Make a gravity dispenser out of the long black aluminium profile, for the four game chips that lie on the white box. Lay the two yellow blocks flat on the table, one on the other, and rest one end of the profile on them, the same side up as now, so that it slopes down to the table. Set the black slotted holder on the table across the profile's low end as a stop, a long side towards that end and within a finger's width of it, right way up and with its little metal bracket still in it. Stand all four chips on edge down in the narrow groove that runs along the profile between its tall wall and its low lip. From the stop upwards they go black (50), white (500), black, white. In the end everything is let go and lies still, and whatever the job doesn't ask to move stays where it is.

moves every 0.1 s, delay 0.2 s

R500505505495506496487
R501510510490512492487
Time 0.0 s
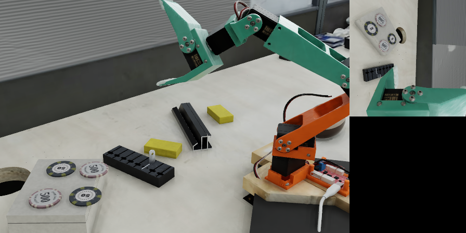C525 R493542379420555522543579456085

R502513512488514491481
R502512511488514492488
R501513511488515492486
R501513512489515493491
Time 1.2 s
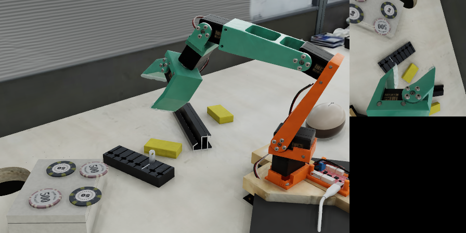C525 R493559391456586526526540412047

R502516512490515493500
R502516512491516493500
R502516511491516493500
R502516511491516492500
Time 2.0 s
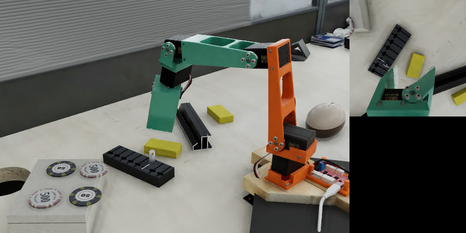C525 R493572400482597515494514401047

R502509507495512495500
R502510507495511495500
R501505504497506497500
R502504503498506498500
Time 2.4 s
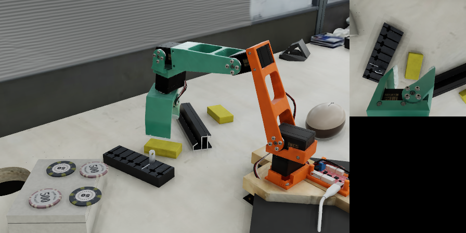C525 R493577403492599508480507402047

R502505504497508497500
R502506504496508496500
R502505504497507497500
R502505504497507497500
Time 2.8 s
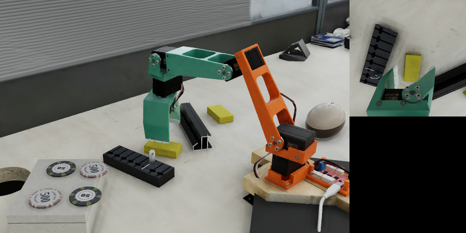C525 R493580405497600505473504404047

R502504504497506497500
R502501502499505498500
R502500501500503500500
hold
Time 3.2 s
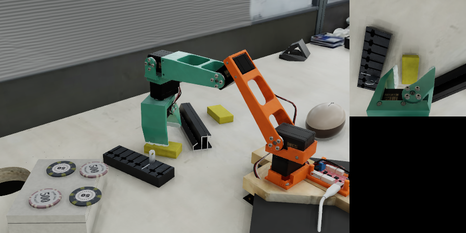C525 R493582406501600502468502405047

hold
R502500500
R502500500
hold
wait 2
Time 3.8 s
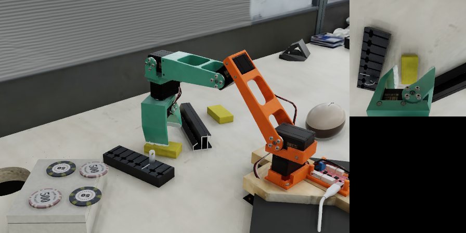C525 R494582406501600502467502406047

hold
R500502500500502500500
R500506500499504499500
R500510500
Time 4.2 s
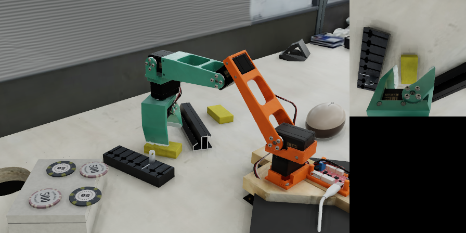C525 R494582406501600501466502406047

R500512500
R501509502501500501500
R500506503501501501500
R500503503
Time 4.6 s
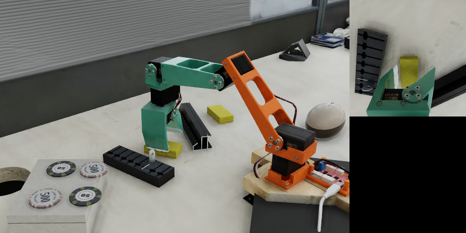C525 R494585406501600501463502407047

R501501502500501500500
R500500502500501500460
R500500501500500500460
R500501501500500500467
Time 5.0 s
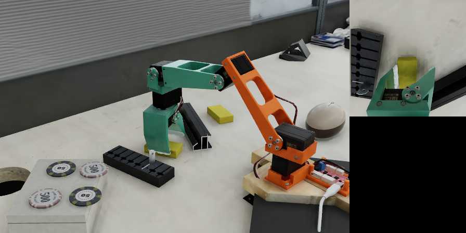C525 R495586407501600501461501408040

R499500501500500501472
R499500500500499501472
R499500501500500500472
R499493500500500500490
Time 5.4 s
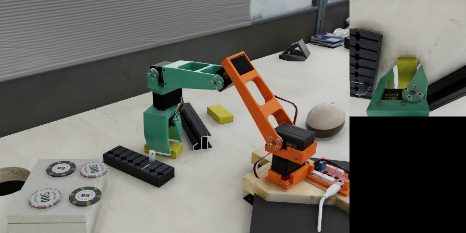C525 R495586407502600501461501408029

R499485501
R505485492501503501490
R511489484501507501490
R516495479500507500490
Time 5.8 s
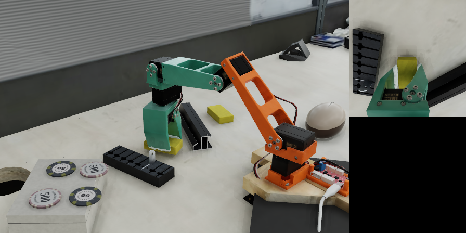C525 R495585407502600500461501408029

R517499481500505500490
R515501483500503500490
R507500490
R504503493500502500490
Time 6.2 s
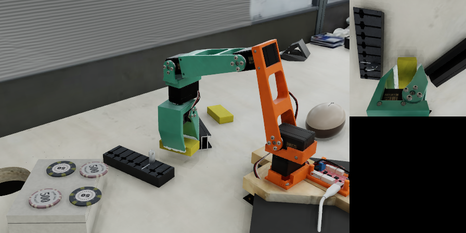C525 R501581401502600500450501413029

R505506492500503500490
R505506492500503500490
R503505494
R503504494500501501490
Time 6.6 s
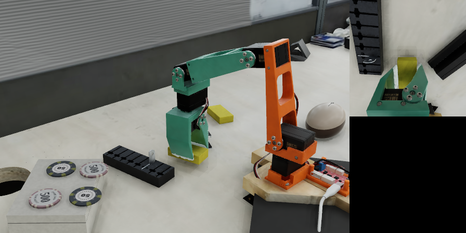C525 R505583397502600500446501416029

R502505496
R500506498
R500507498499499499490
R500505497
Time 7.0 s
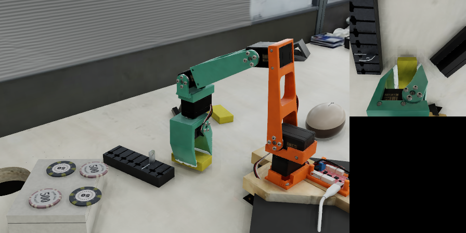C525 R506585396501600501443502418029

R500503497
R499501498
R500501498
R500501498
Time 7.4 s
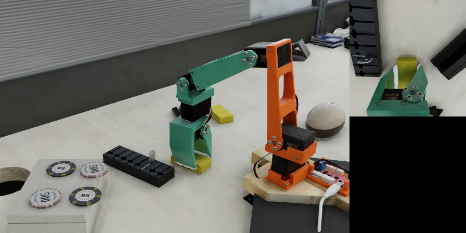C525 R506586396501600501442502418029

R499501498
hold
hold
hold
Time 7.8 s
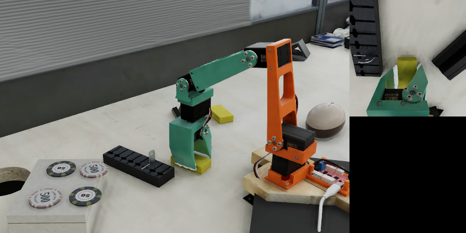C525 R506586396501600501443502418029

R500500500500499500514
R500500499500499500512
R500500500500500500509
hold
hold
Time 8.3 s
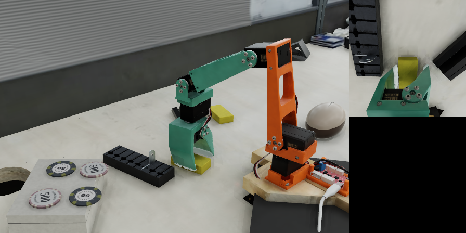C525 R506586395502600501444502417039

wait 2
R499490500500499500500
R498480499
R501475511505505505500
R504475522509511510500
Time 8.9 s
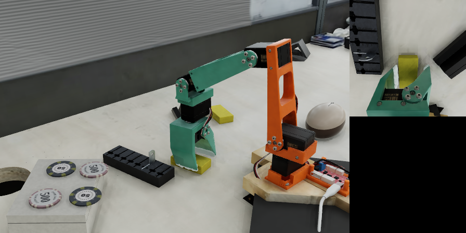C525 R506585395504600499444501417039

R508481530510516509505
R508486533510516508505
R505492520506508504500
R505495521505507502500
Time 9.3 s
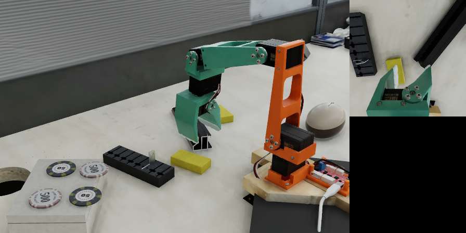C525 R508577402495599509432503427041

R509495531506511503500
R508495528506510503500
R508498527506509502500
R511499533507509502500
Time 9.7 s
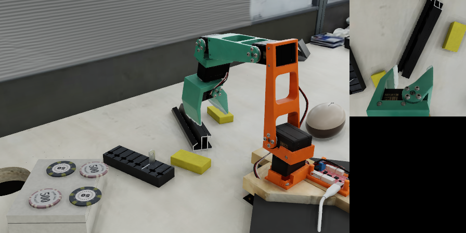C525 R510575413491598519420504440044

R512499535508510502500
R507499521505505501500
R507501520506504501500
R509502527508505502500
